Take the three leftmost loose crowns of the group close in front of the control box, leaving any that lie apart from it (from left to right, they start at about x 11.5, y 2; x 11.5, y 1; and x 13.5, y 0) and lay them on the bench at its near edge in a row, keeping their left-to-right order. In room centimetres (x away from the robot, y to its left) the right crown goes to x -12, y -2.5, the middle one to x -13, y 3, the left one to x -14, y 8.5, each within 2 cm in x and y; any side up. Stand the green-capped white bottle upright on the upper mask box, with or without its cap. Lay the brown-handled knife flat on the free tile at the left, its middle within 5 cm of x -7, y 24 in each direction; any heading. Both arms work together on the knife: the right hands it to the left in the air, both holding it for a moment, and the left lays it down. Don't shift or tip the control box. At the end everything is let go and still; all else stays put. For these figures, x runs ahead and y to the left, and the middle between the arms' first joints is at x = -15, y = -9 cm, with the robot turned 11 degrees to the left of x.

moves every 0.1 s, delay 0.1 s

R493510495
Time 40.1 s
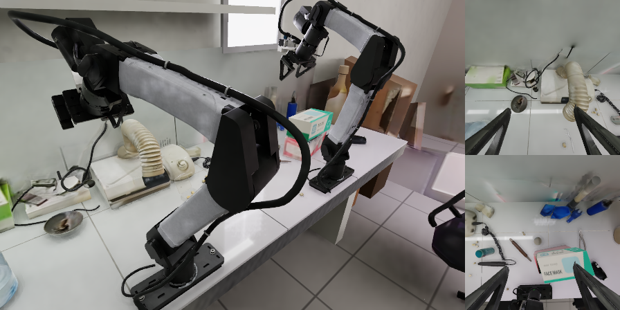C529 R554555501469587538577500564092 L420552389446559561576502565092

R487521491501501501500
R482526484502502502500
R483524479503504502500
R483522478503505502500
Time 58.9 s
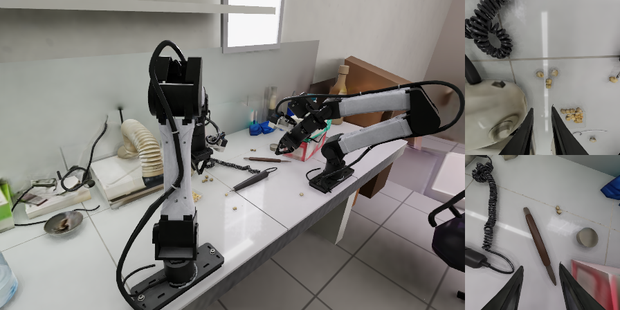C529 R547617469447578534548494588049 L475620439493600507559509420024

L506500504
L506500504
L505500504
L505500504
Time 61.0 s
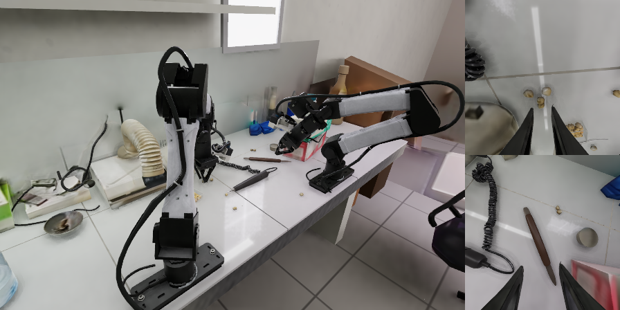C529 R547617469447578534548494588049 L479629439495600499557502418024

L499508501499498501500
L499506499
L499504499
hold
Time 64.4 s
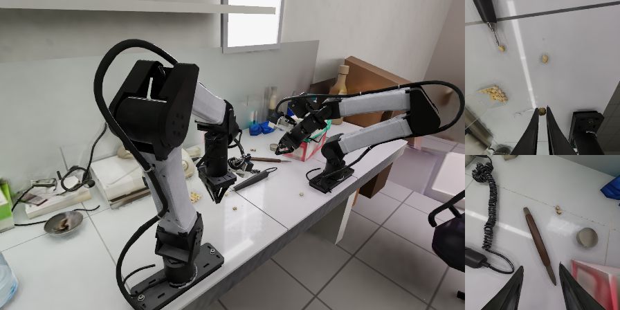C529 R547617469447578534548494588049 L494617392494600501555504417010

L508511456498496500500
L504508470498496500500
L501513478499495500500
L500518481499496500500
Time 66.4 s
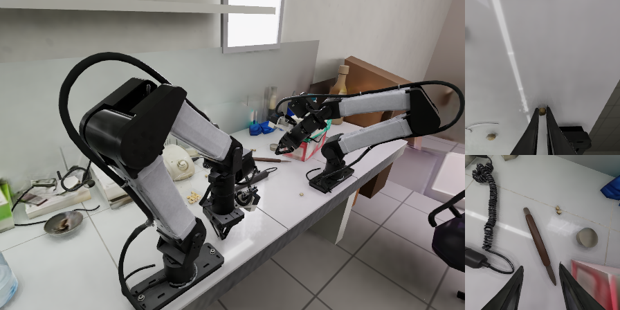C529 R547617469447578534548494588049 L497631376493600499558503418010

hold
hold
hold
L500500500501500500515
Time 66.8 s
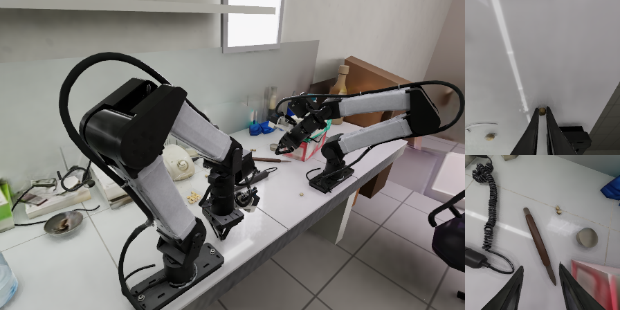C529 R547617469447578534548494588049 L497631375493600499558503418010

L500500500501500500515
L500499500500500500509
hold
L500486500
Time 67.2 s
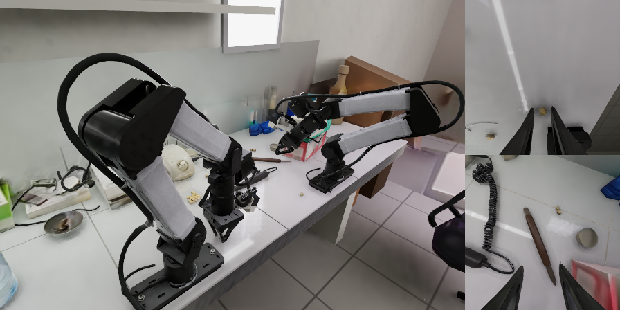C529 R547617469447578534548494588049 L497631375493600499558504419023

L500472501
L502460519503504498500
L505455538505508497500
L501468547504513498500
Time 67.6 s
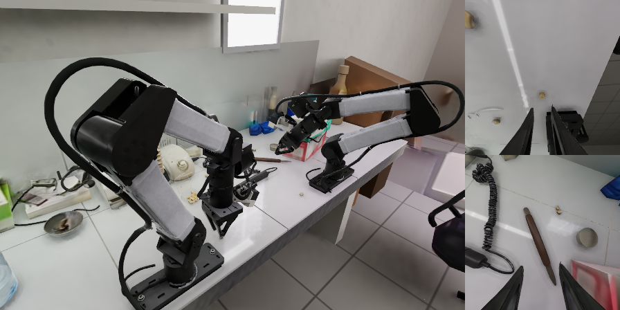C529 R547617469447578534548494588049 L497621377492600498557503418023

L498483549503517499500
L495492547502520500500
L496494534502516500500
L497494536502516500500
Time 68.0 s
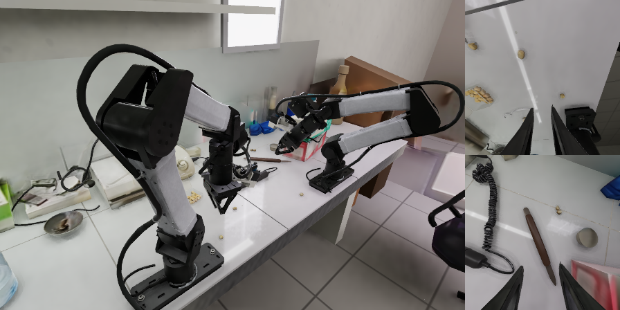C529 R547617469447578534548494588049 L496618390493600500546503411023

L495494541502516500500
L494494550503517500500
L496495537503514500500
L495495537503515500500
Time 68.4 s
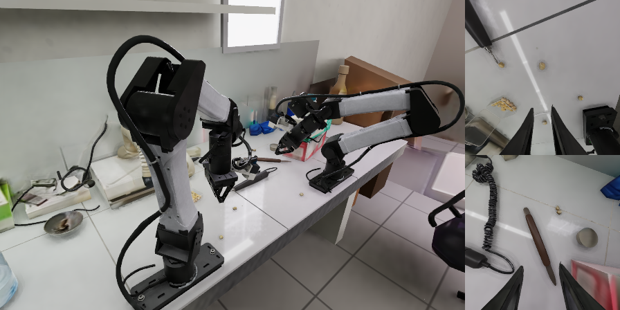C529 R547617469447578534548494588049 L496617401493600502533504406023

L494495541502516500500
L493495550503517500500
L494496537502513501500
L494496537502514501500
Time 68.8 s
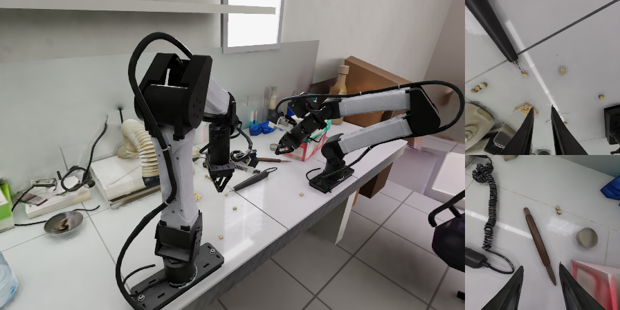C529 R547617469447578534548494588049 L495617412493600504520505402023

L493495541502515501500
L491496548502516501500
L491497534501513501500
L491498534501513501500
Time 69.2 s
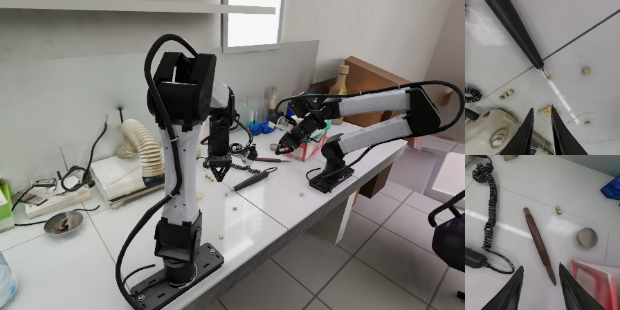C529 R547617469447578534548494588049 L494616424494600507508507401023

L491497538501514501500
L490497547502516501500
L491499533501512501500
L488501531501513500500
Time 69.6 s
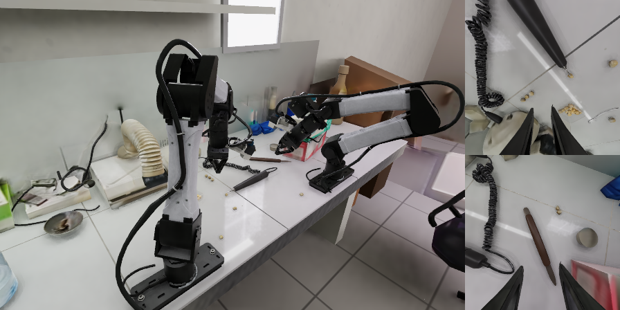C529 R547617469447578534548494588049 L493616436494599509495509401023

L486503529500514500500
L484504532501514500500
L486505526500513500500
L491503518500510500500
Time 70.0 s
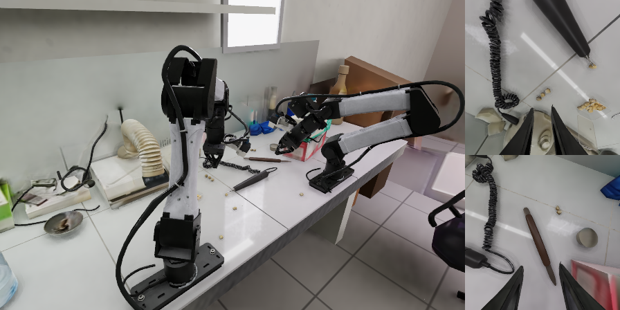C529 R547617469447578534548494588049 L490617443495599511483510402023

L490504512500508500500
L488506508500507499500
L486507507500506499500
L487508506499505499500
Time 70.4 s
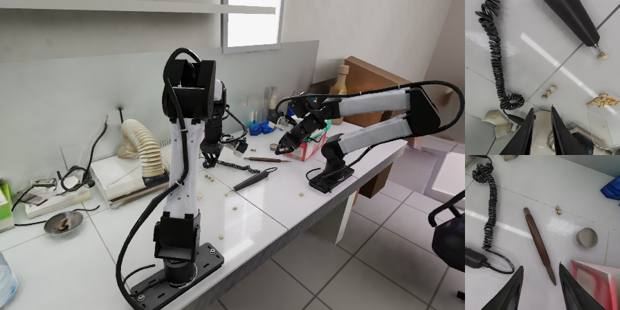C529 R547617469447578534548494588049 L488617445495599511476510403023

L489510505499505499500
L490511505499505499500
L489511505499505499500
L490510502498504499500
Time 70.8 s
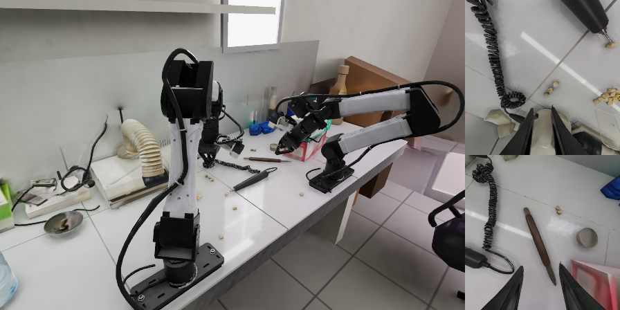C529 R547617469447578534548494588049 L486618446495599512472511405023

L492510501498503499500
L495508501
L495508500
L495508500
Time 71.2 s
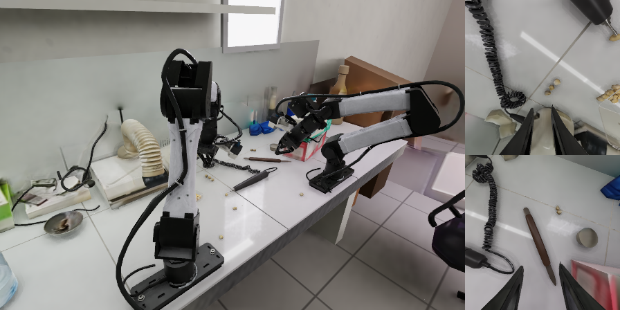C529 R547617469447578534548494588049 L485619447495599513470511405023

L495508500
L497507500
L499503500
hold
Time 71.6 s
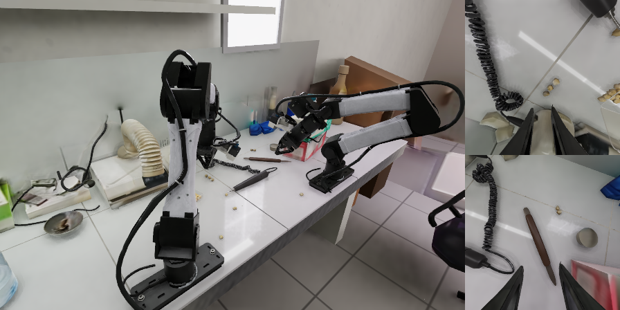C529 R547617469447578534548494588049 L484621446495599511470509405023

hold
hold
hold
hold
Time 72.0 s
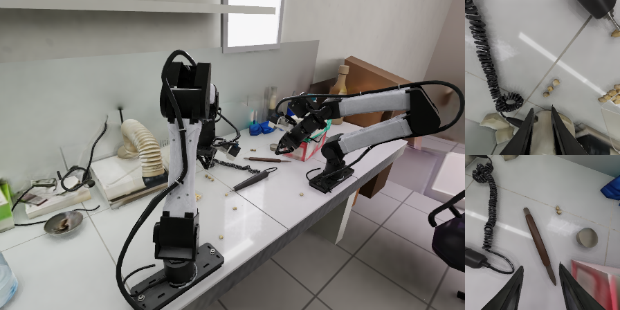C529 R547617469447578534548494588049 L484621446496599511469509405023

L497508500498499500500
L495514500497499499500
L494517500496499499500
L497515500496500500500
L500511500
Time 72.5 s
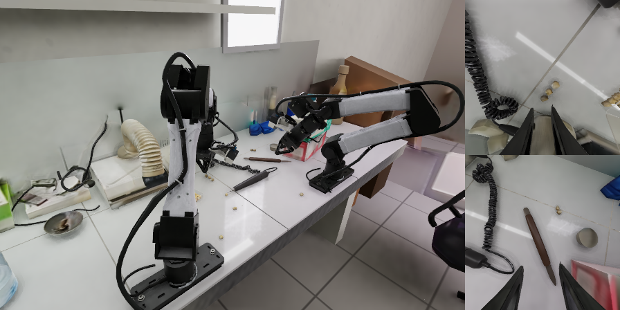C529 R547617469447578534548494588049 L482626446497600506471505404023

L501508502499500500500
L501505502
L501506501498500500500
L501507500
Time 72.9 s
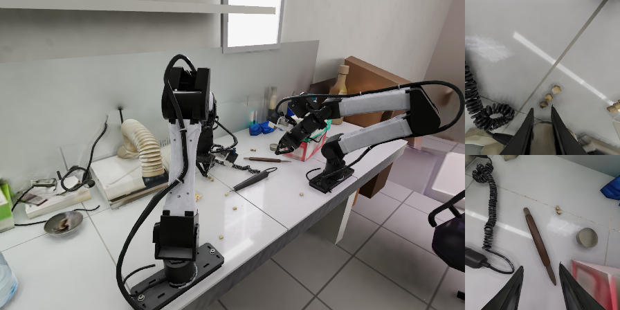C529 R547617469447578534548494588049 L482629446497600505471504404023

L501508500
L501504502499500500500
L501502501
L501501501
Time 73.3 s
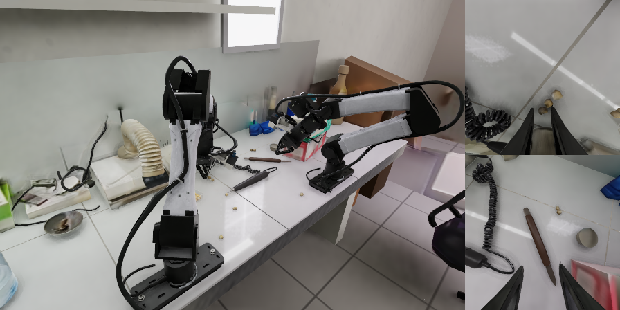C529 R547617469447578534548494588049 L482631446497600503471502404023

L501500502
L501500503
L501500502
L501500502
hold
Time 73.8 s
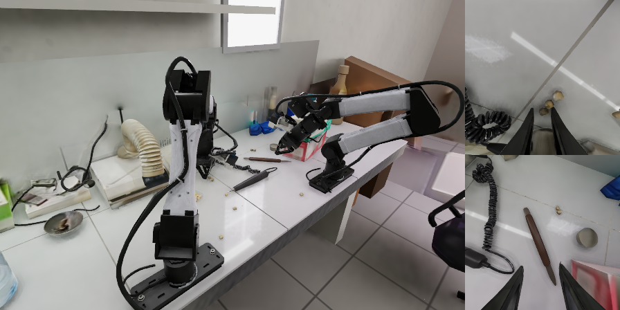C529 R547617469447578534548494588049 L482631446497600503471502404023

hold
L501499500500500500483
L501499500500500500483
L501499500500500500493
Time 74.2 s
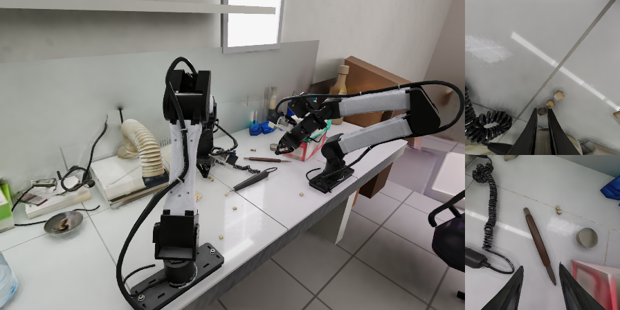C529 R547617469447578534548494588049 L482631446497600503471502404013

L501499500500500500494
L501495500501500500494
L501491501502500500494
L501481502504500500490
L500471503506500500490
